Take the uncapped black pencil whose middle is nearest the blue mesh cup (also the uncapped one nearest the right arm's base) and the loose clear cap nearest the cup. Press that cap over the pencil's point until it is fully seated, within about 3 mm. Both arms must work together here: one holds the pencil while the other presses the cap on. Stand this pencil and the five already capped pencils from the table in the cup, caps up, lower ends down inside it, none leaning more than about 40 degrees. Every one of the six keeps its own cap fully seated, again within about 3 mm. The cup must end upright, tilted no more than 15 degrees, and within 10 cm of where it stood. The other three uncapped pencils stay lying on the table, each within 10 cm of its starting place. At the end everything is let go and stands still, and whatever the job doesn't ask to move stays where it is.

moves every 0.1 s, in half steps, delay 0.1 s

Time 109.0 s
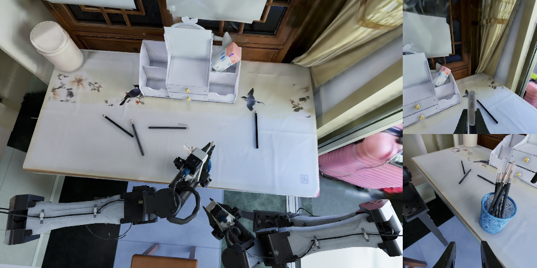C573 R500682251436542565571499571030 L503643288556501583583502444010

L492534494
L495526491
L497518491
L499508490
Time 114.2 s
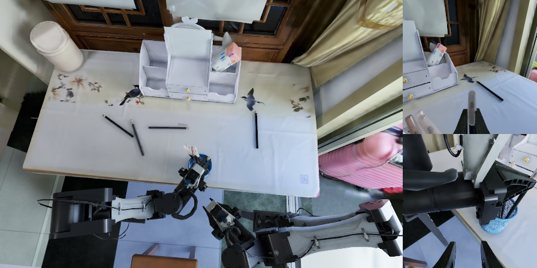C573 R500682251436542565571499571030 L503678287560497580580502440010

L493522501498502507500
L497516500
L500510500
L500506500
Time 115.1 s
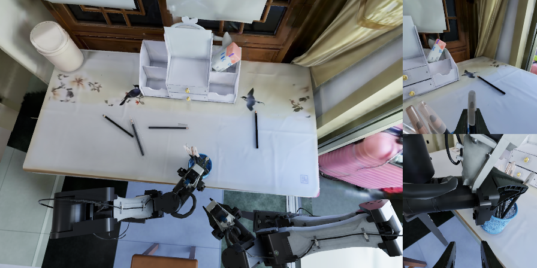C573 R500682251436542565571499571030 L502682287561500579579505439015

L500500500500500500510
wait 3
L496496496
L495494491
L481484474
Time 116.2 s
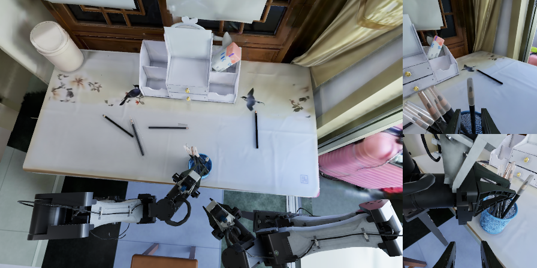C573 R500682251436542565571499571030 L496683282562508578578511438025

L435474516471476475500
L434502527463476488500
L429496535456472484500
L436472540454470469500
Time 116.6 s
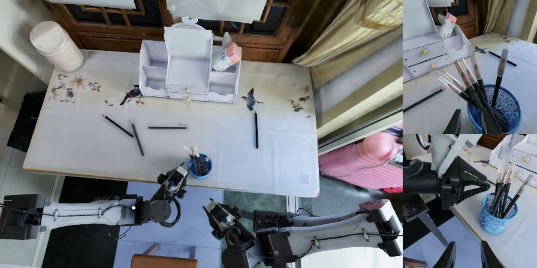C573 R500682251436542565571499571030 L481688285549528582584509447025

L444470537453472468500
L448480536452476471500
L451484533452478474500
L453488532454480478500
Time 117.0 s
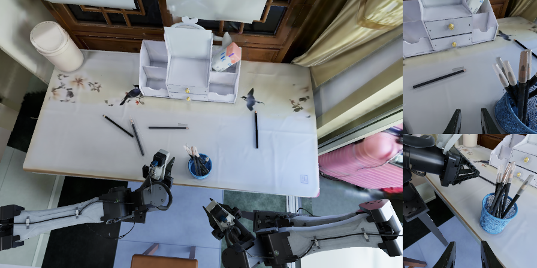C573 R500682251436542565571499571030 L468689291536545582592496461025

L456490529457482481500
L456492529456484484500
L457492530456486486500
L460492533459488486500
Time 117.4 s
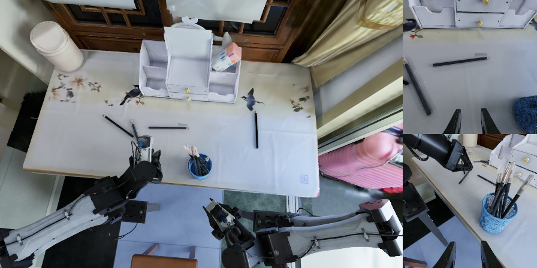C573 R500682251436542565571499571030 L453693298522567571597485484025

L469494540459492489500
L472500546459496495500
L478498555460496496500
L476498559463496496500
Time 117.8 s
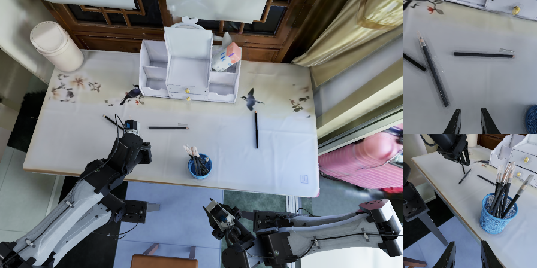C573 R500682251436542565571499571030 L444697305514585552598482502025

L473496565465494495500
L470494567466494497500
L469496572468492498500
L466498574469492499500
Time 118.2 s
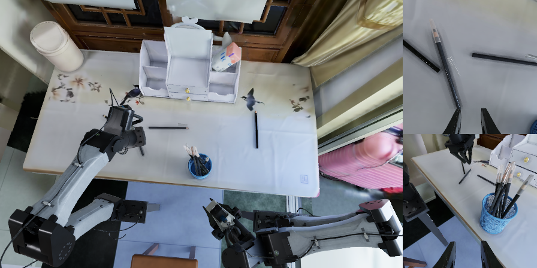C573 R500682251436542565571499571030 L437700313510594531598485515025

L462498576467490501500
L459500576469488502500
L459502578469488502500
L457504577470488504500
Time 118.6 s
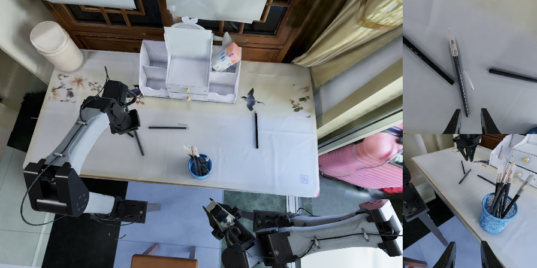C573 R500682251436542565571499571030 L430703323507599508596491528025

L471500559483494502500
L479512548490496501500
L484516535491498503500
L484524535491498503500
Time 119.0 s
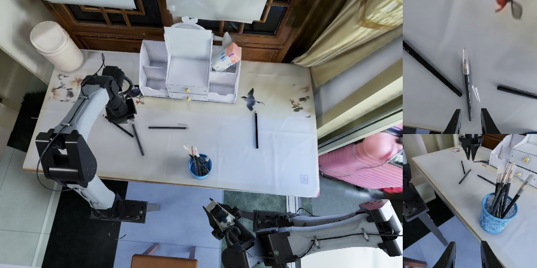C573 R500682251436542565571499571030 L425707331506600493594497535025

L484524527491498503500
L485516525494498503500
L487510524
L491508520
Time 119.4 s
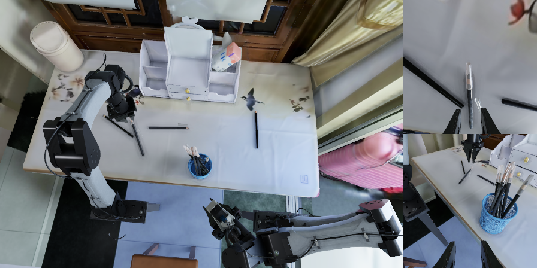C573 R500682251436542565571499571030 L423712333505599487593500537025

L493508515
L494510514
L496514513
L494518508
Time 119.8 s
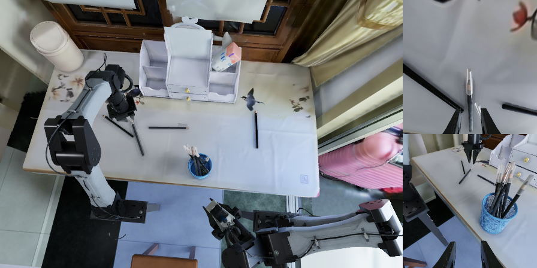C573 R500682251436542565571499571030 L423713334506599487593500537025

L494516503
L493512498
L493508498
L494506500
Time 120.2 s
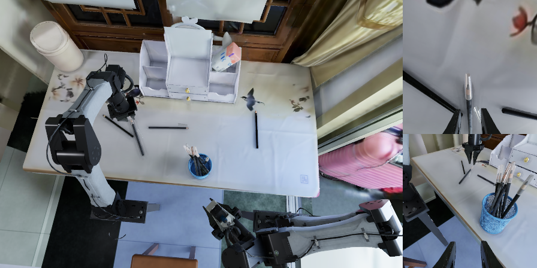C573 R500682251436542565571499571030 L423714335506599487593500537025

L496506501
L496506501
L496506501
L497504500
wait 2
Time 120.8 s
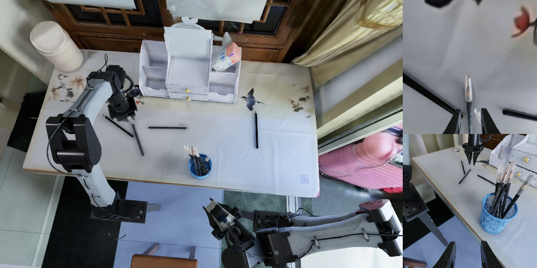C573 R500682251436542565571499571030 L423715335506599487593500537025

hold
hold
L496512496
L497522494500500503500
L496524490
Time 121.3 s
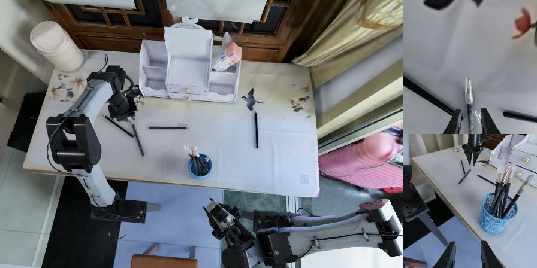C573 R500682251436542565571499571030 L422716335505599488593500537025

L497516491
L499514496
L500514500
L500514500
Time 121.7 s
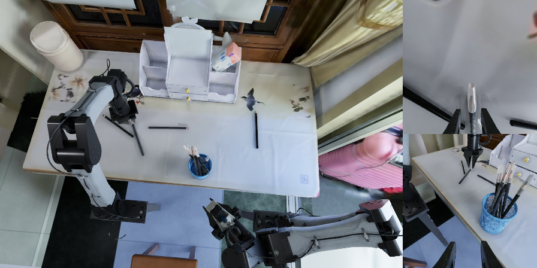C573 R500682251436542565571499571030 L422719334504599487593501537025

L500512497
L500510500
L500510503
L500508503
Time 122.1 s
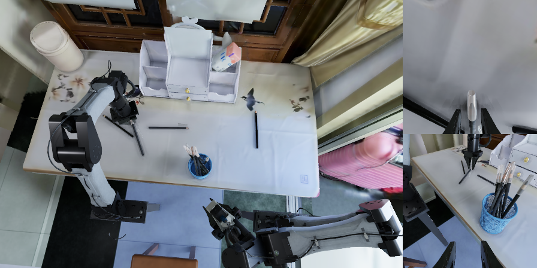C573 R500682251436542565571499571030 L422722334504599487593501537025

hold
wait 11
L500504500499500501494
L500504500499500501494
L500504500499500501488
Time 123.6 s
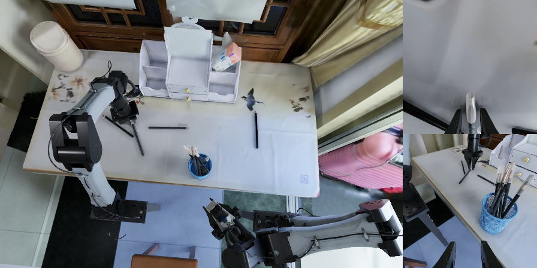C573 R500682251436542565571499571030 L422722334505599487593500536020

L499502499499500501489
L499504499499500501491
L499504499497500503494
L499504499497500503494
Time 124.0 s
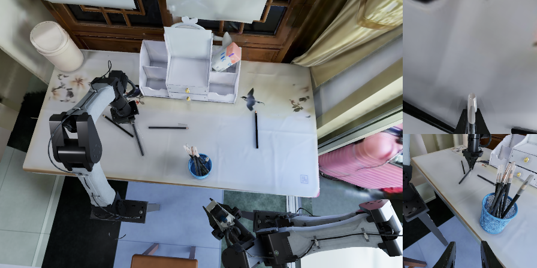C573 R500682251436542565571499571030 L422722334505599488593500536010

L499502499499500501495
L500504500499500501504
L500490500
L500478500
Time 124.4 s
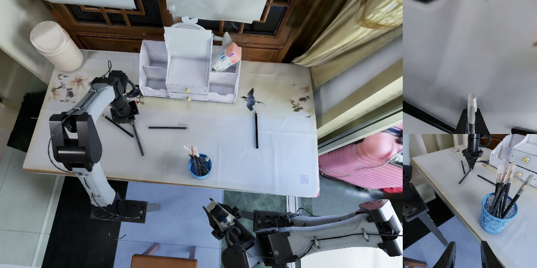C573 R500682251436542565571499571030 L422722334505599487593500536010

L509434495507502502500
L517388489516504499500
L537364487537510495500
L558348483557516493500
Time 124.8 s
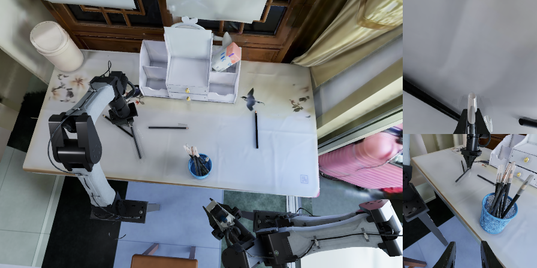C573 R500682251436542565571499571030 L422717330503599483593504536010

L571360465562520490500
L573382449557520490500
L569396445551518490500
L569400442551516490500
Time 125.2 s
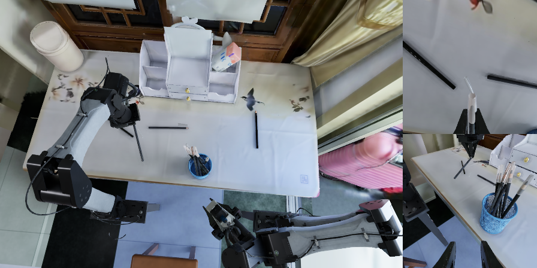C573 R500682251436542565571499571030 L433697324505599515597492522010

L566398445553516488500
L565398443553516488500
L563398442553516488500
L561400442551514490500
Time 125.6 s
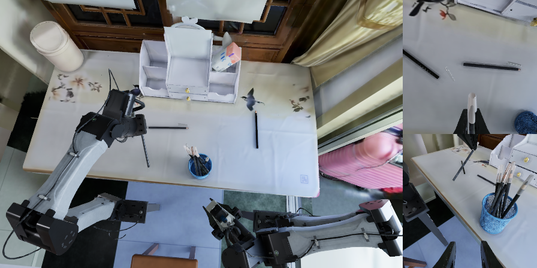C573 R500682251436542565571499571030 L443685317511592537599485508010

L556402440550514488500
L553404443551512487500
L551404443551512487500
L548404443553510488500
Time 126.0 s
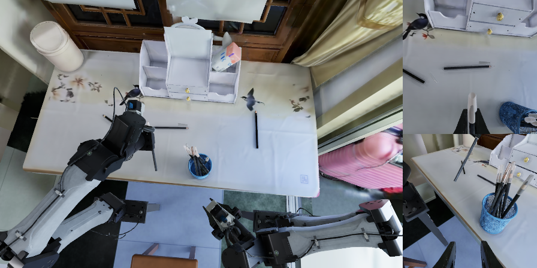C573 R500682251436542565571499571030 L455671307520579558598482490010

L549406447553510488500
L549408453551508487500
L549422467547504488500
L548432481544502488500
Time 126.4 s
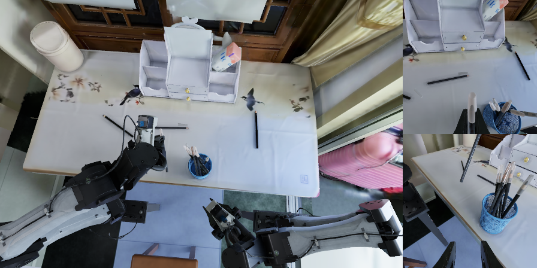C573 R500682251436542565571499571030 L468659299532561573595483473010

L545444490538502491500
L541468488531502495500
L537482487528504498500
L530488488524506499500
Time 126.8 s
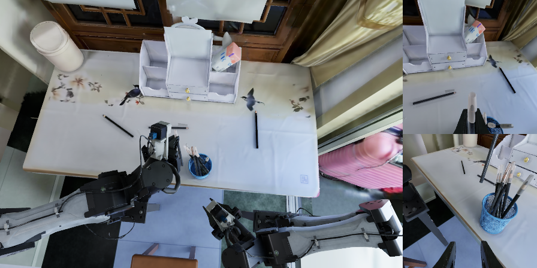C573 R500682251436542565571499571030 L481652297538542583593484466010

L521490488520506500500
L516488488517506500500
L513488488514506500500
L504488490508504500500
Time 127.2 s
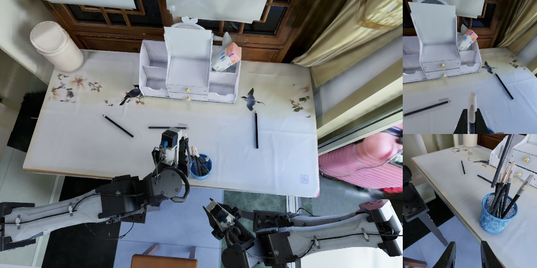C573 R500682251436542565571499571030 L486652296539535585592487463010

L499492490506504500500
L497496489504504496500
L496500487504506496500
L496504487503506497500
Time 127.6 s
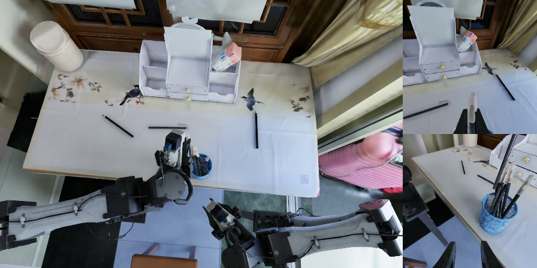C573 R500682251436542565571499571030 L487654296538533586592490463010

L495500486501506496500
L496492487503504494500
L495486489502504493500
L493482490502504493500
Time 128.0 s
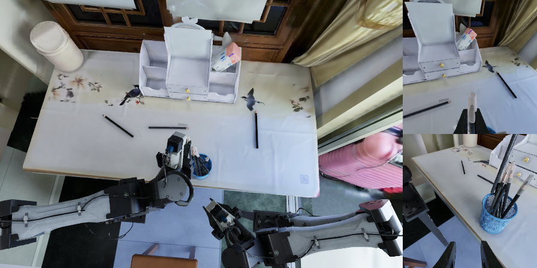C573 R500682251436542565571499571030 L487656295538533586592491463010

L495484491502504493500
L496484490502504493500
L496484490502504493500
L495484491502504493500
L494486494500504494500
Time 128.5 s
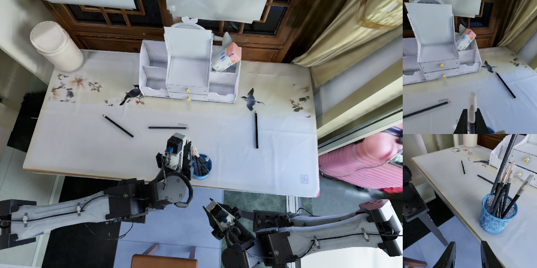C573 R500682251436542565571499571030 L487656295539533586592490462010

L497492497
hold
L503502497
L503502497
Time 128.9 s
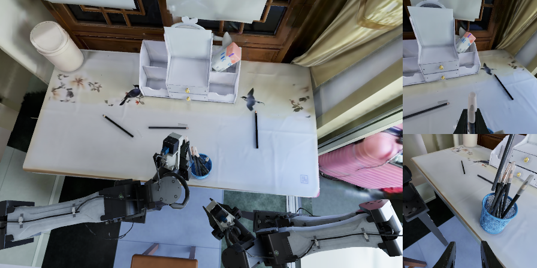C573 R500682251436542565571499571030 L486654294540531586591488461010

hold
hold
hold
hold
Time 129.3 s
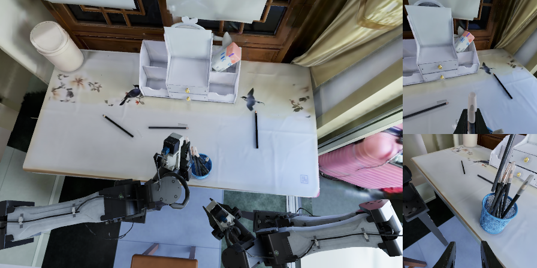C573 R500682251436542565571499571030 L487654294541532585591488460010

hold
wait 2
L501502499503498497500
L503504494506498494500
L503532489506498497500
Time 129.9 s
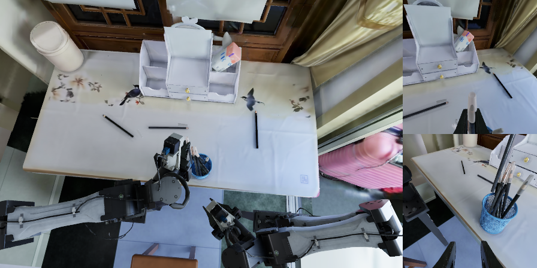C573 R500682251436542565571499571030 L487654294542531585591487460010

L499556487504496501500
L493576487503494503500
L489578488503492500500
L489570491501492499500
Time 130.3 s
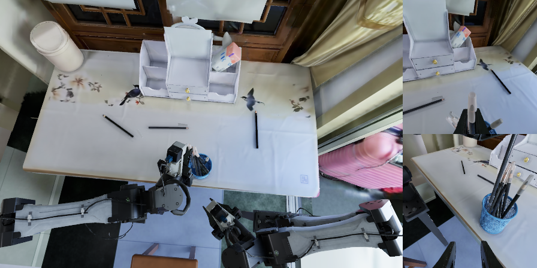C573 R500682251436542565571499571030 L488663290544530585590488458010

L490560493501492499500
L493550496501492499500
L494546497500492500500
L494540497500492500500
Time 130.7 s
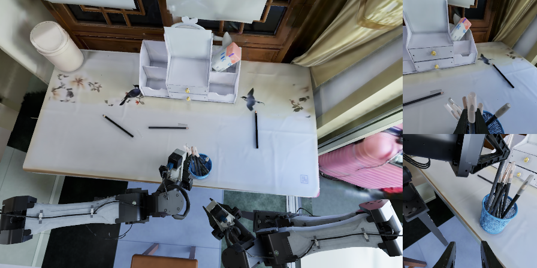C573 R500682251436542565571499571030 L488673288544529585590489458010

L496532499500492497500
L496528499500492497500
L494522500500494497500
L494520500500494497500
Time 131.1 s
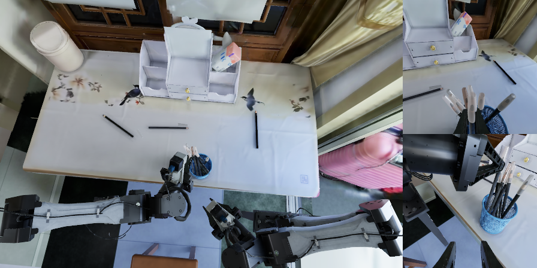C573 R500682251436542565571499571030 L488677287543530585590488458010

L496520501501494499500
L497522500501494499500
L496522501500494500500
L493516501500494500500
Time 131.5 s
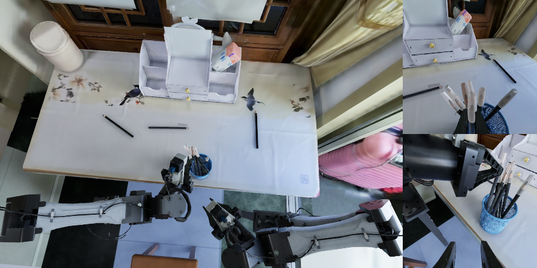C573 R500682251436542565571499571030 L488680287543530585590489458010

L494510503500494497500
L494508503501494499500
L494506503501494499500
L496506501501494499500
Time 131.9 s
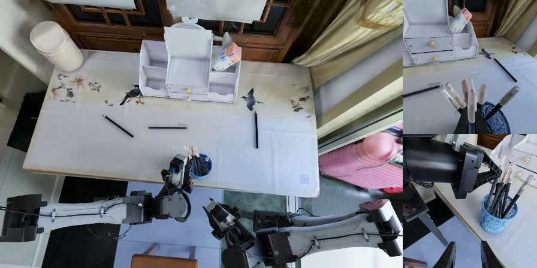C573 R500682251436542565571499571030 L488680287543530585590488458010

L496506501501494499500
L496506504501494499500
L497502503
L499500501
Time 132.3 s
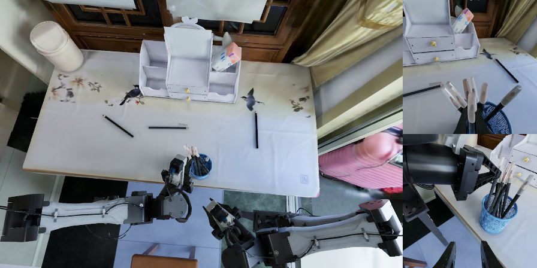C573 R500682251436542565571499571030 L487681287541529586591488460010

hold
hold
hold
L501500499500500500514
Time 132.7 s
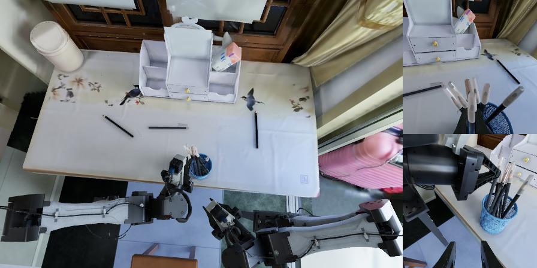C573 R500682251436542565571499571030 L487681287541528587591488461010

L500500500500500500510
L500500500500500500505
hold
hold
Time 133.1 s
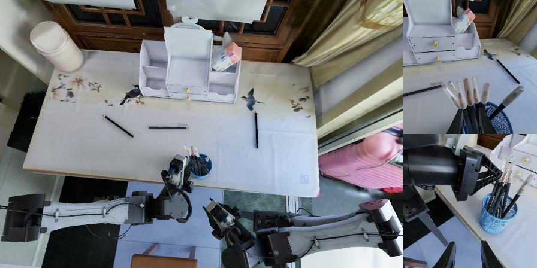C573 R500682251436542565571499571030 L487681287541528587591488461020

hold
hold
L499498496
L496496490
L486484471
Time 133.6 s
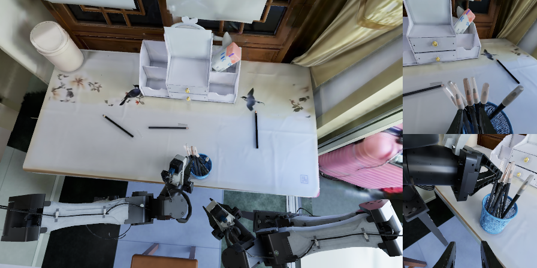C573 R500682251436542565571499571030 L487682287541529587591489461020

L477472456
L470438437499498487500
L468412426499494479500
L468392423498490469500
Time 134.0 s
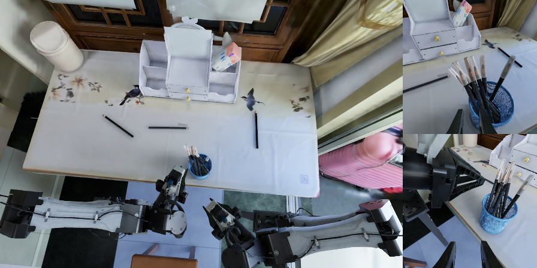C573 R500682251436542565571499571030 L482682277540534585590503456020

L470388426497488459500
L487408443492486452500
L501432460487486443500
L507460479485488450500
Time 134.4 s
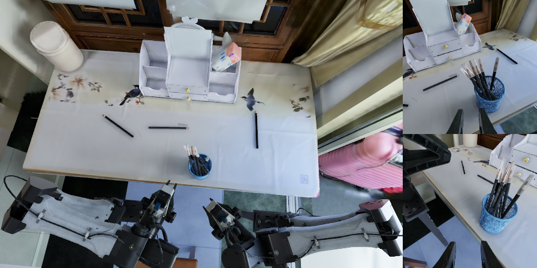C573 R500682251436542565571499571030 L475668266540531586590507456020

L507474490488490462500
L506482497492494474500
L504484499496496484500
L504484499499498490500
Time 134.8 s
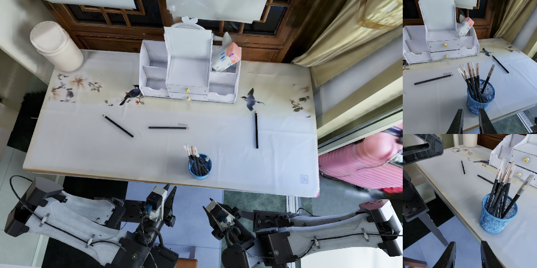C573 R500682251436542565571499571030 L475666264540530587592491461020

L506484497500500492500
L504488499
L501492499
L500494500
